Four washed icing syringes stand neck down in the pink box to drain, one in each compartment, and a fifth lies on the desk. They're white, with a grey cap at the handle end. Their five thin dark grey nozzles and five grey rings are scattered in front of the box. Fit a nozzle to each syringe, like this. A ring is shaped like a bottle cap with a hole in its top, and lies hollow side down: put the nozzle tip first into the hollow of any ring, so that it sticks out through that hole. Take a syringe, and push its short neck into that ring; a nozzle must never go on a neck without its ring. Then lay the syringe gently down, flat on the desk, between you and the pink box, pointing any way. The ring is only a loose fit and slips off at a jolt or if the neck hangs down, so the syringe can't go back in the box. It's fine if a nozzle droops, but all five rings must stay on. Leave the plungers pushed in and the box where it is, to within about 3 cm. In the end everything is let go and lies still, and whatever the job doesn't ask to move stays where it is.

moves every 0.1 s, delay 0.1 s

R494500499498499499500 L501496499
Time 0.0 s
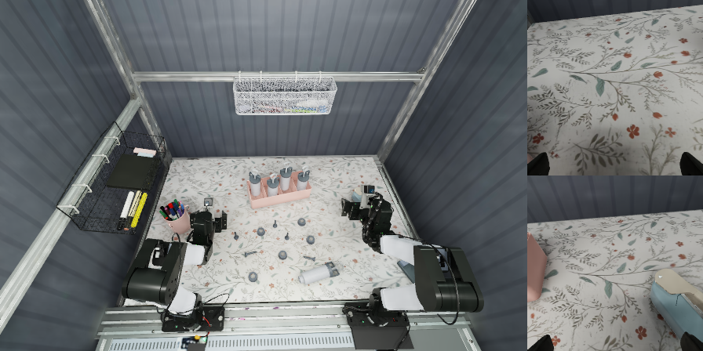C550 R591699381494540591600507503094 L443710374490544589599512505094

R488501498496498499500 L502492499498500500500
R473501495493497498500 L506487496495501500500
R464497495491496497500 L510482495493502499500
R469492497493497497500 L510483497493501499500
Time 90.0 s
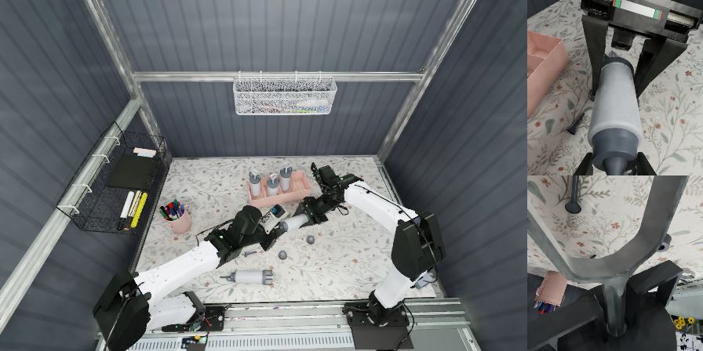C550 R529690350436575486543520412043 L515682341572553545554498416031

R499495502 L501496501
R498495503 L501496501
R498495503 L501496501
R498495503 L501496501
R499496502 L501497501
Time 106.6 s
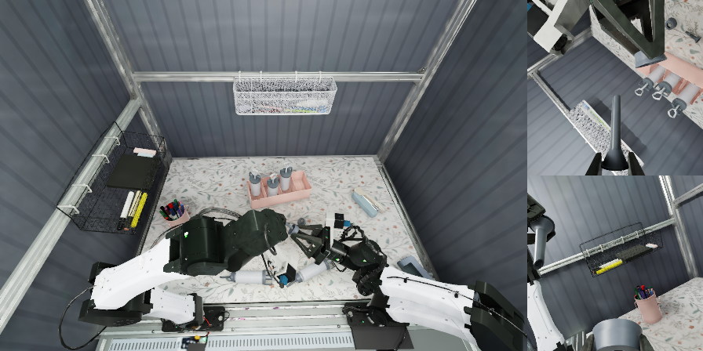C550 R520651322410471533523533592031 L510627318550556566429570494019

R513464481517492511490 L505483503504497492490
R512467482516493511490 L504483504504496491490
R511469483515494510490 L503485504504496492490
R511470484514494510490 L504486504503496492490
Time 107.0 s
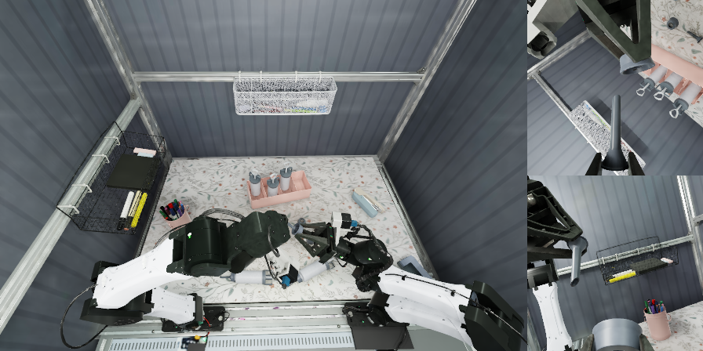C550 R522646320410464523515524596031 L511627318550556566428570495019

R511471485513495509490 L504486503503496492490
R512471486513495509490 L504486503503496492490
R511472487511495509490 L504486503503496492490
R509475488509496508490 L502485503503496492490
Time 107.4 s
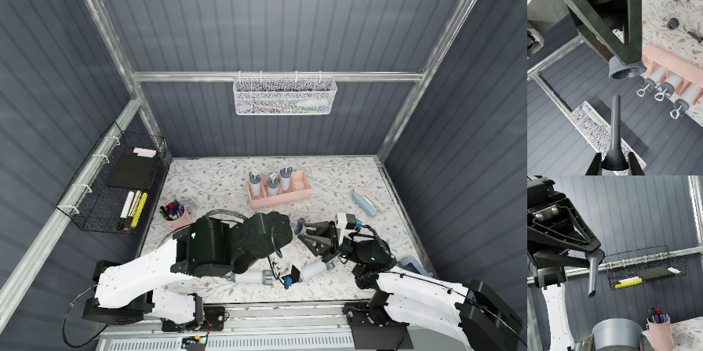C550 R523643319410459516511516598031 L512628318550556566428569495019

R507477488507497508490 L501485504503496492490
R507477490506498507490 L501484503503496492490
R507479491505498507490 L501484503503496492490
R506480492505498506490 L500484503503496492490
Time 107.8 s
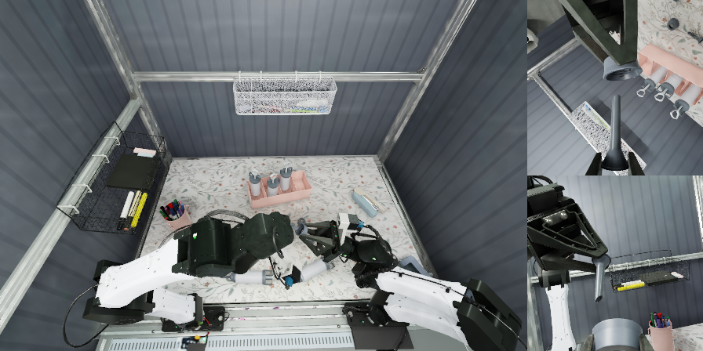C550 R524642318411457514509513599031 L512628318550556567428570495019

R506480492505498507490 L500485503503497492490
R506481493505499506490 L499488503502498494490
R505484495504499505490 L498491501501499496490
R503489497502500503490 L497494500
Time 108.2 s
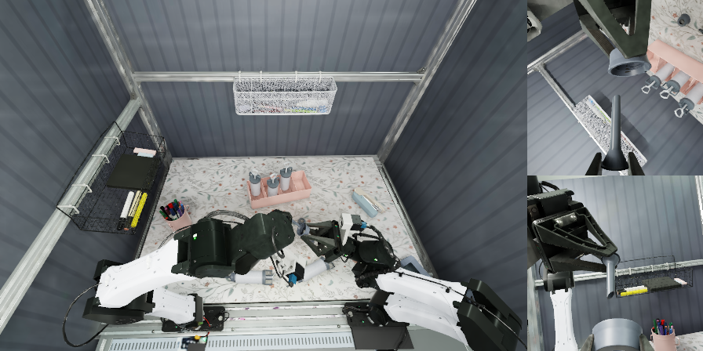C550 R525639316412454512507511599031 L513626319550552569432573495019

R501494498 L497496500
L497496499
R499501502 L498497499
R498503503 L499498500
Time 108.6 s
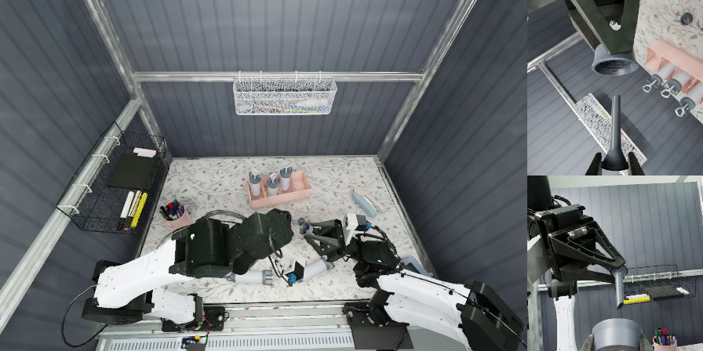C550 R526636315414451510507508599031 L513625319551551570433574495019

R498503503
R499503503
R499502502
hold
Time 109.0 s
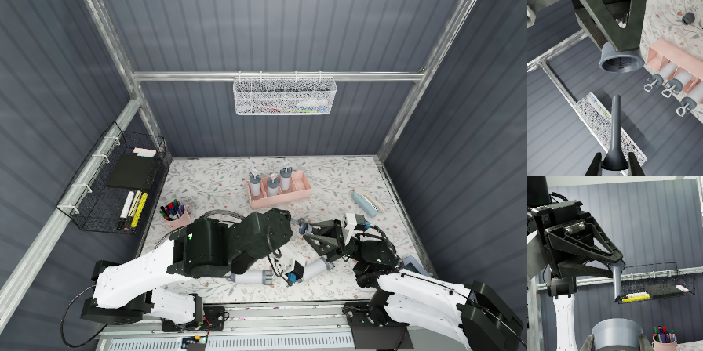C550 R525637316413452510507509599031 L512624319551550570434575495019

hold
L501502499
L501502499
L501502499
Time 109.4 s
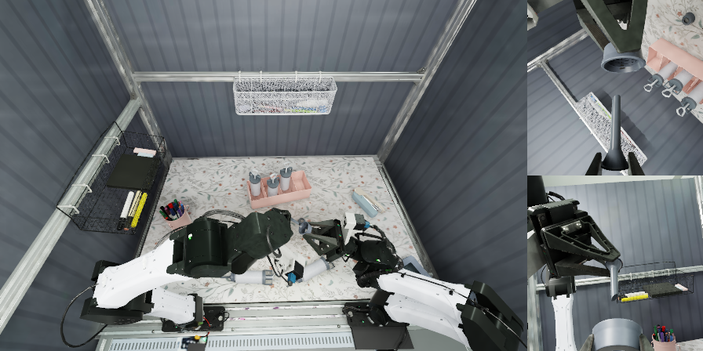C550 R525637316413452511507510599031 L512624319551550570434575495019

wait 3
L501503500
L501504500
L503507500
L505510500
L508513500
L510513500
L511511499
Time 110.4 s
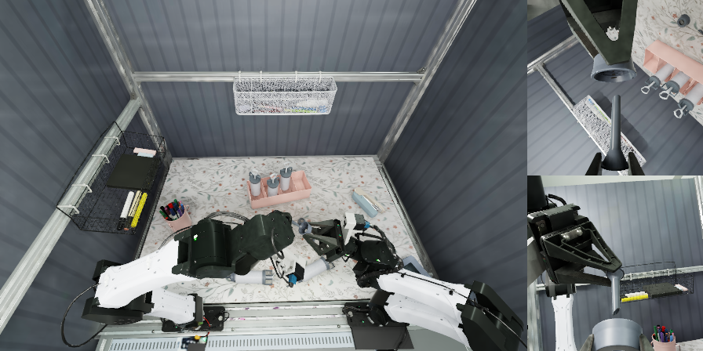C550 R525637316413452511508510599031 L513627319550552569432573495019

L512510499
L512508499501499497490
L511507500501499497490
L511507501501498497490
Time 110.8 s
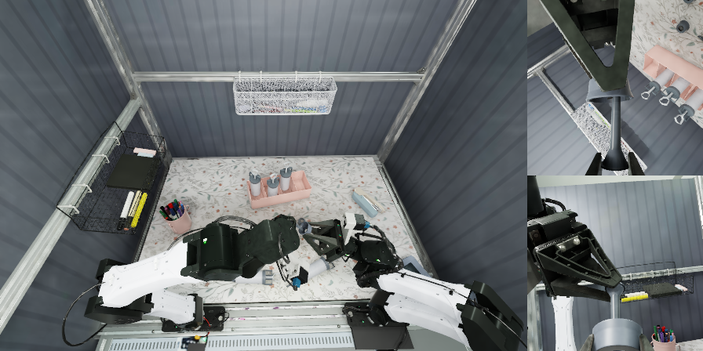C550 R525637316413452511508510599031 L516630318551552568432573496019

L511507501501498498490
L512508501501498498490
L513509501
L512510501
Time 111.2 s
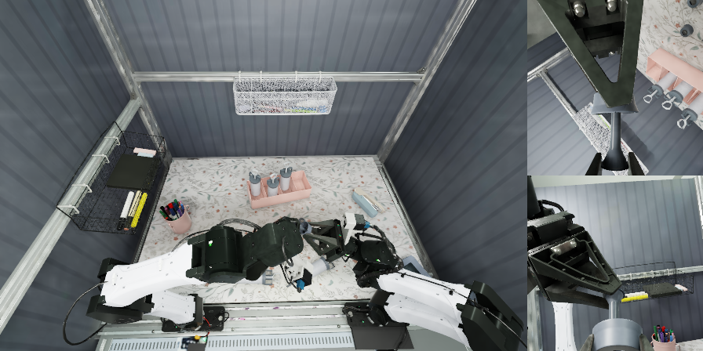C550 R525637316413452511508510599031 L519632318552551568433574496019

L512509501
L511509501
L511509502
L510509502
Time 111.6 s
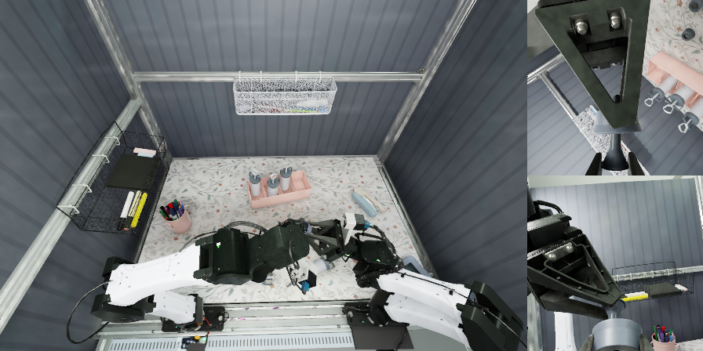C550 R525637316413452511508510599031 L521633317552551568433574496019

L509508502
L507507502
L505506502
L504506502
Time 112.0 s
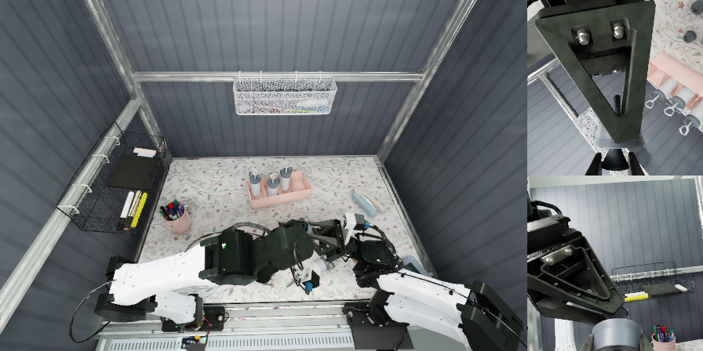C550 R525637316413452511508510599031 L523634317552551568433574496019

L503506502
L503506502
L503505501
L502502501
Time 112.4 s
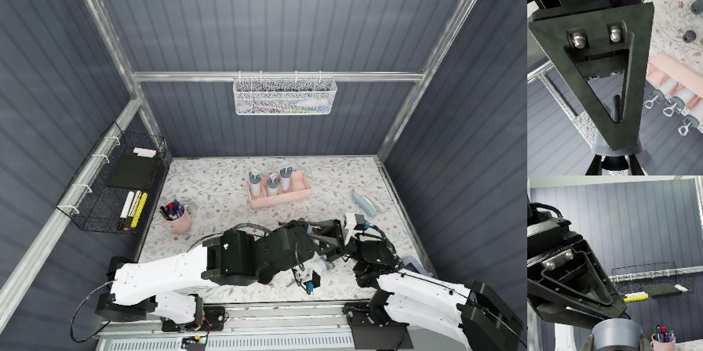C550 R525637316413452511508510599031 L524635318552551569433574496019

hold
hold
hold
hold
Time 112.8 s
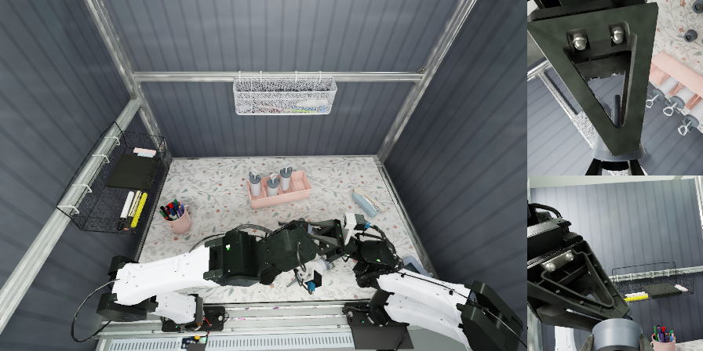C550 R525637316413452511508510599031 L524635318551550570434575495019

L500501499499500500518
L500501499499500500518
L500501499499500500513
hold
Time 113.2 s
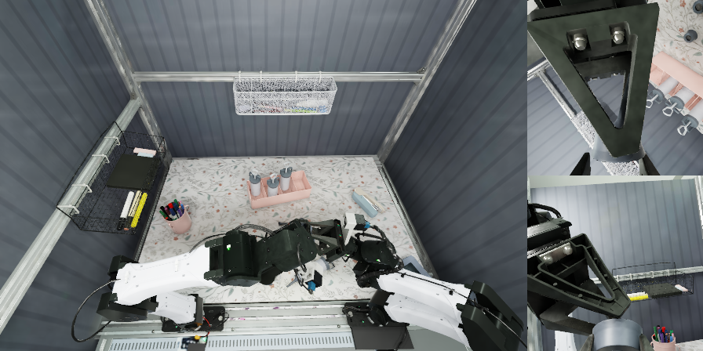C550 R525637316413452511508510599031 L524635318551550570434575495035

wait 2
L499499499
L498499499
L494495502
L489491504
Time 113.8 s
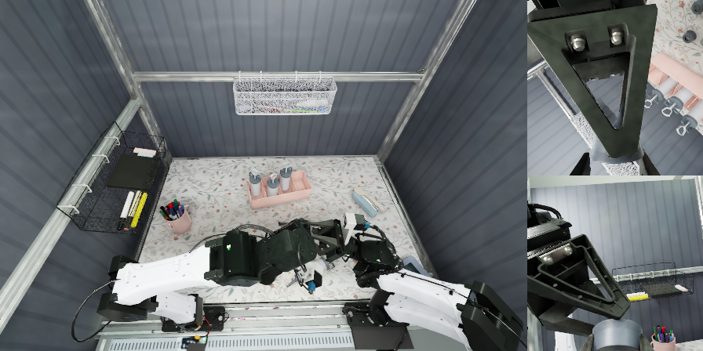C550 R525637316413452511508510599031 L524636318551550570434575495035

L480493512500498495500
L472494520500495491500
L467503528500492487500
L472508530500492484500
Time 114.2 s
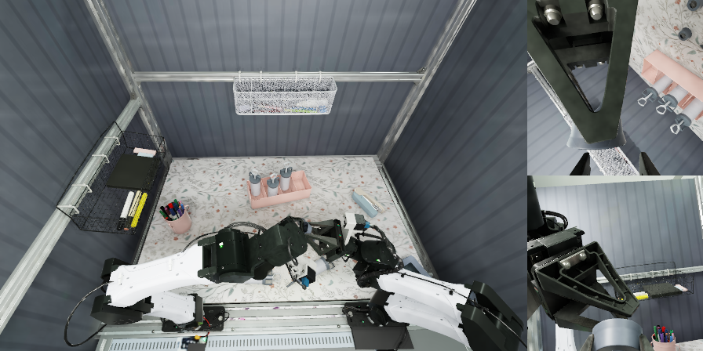C550 R525637316413452511508510599031 L518637321550550571436576491035

L482511528500493483500
L487511528500493482524
L489510528501493479524
L489508528501493478513
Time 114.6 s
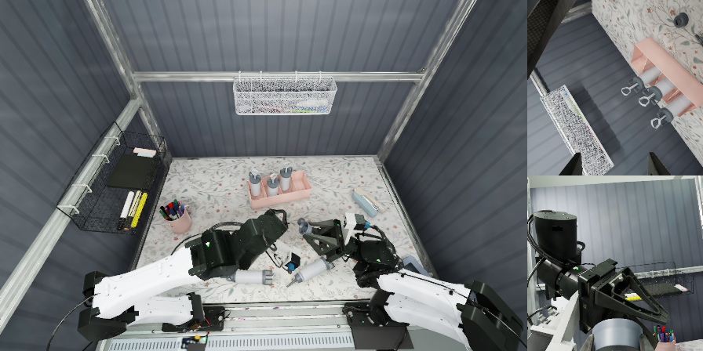C550 R525637316413452511508510599031 L509646331547547575445582482052

R499502501500501499490 L489506528501492477500
R498503502 L490504529502492475500
R497503502500502498490 L492502526502493477500
R495506504499503497490 L491504527502492476500
